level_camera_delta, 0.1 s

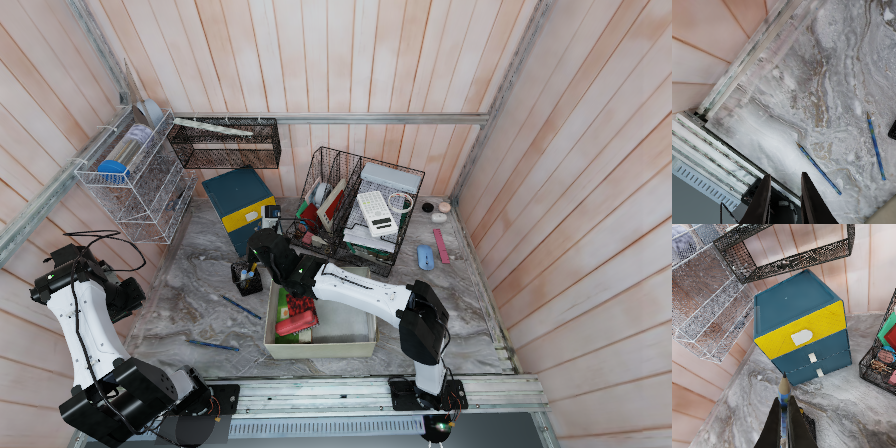R -206 598 457, -51 30 81, 83 41 37, 6. L -513 684 287, -16 97 20, 76 -1 65, 22. Camera 886, 0 77 63, 100 0 0

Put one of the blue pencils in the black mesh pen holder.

R432488494517476482494 L500500500500500500499
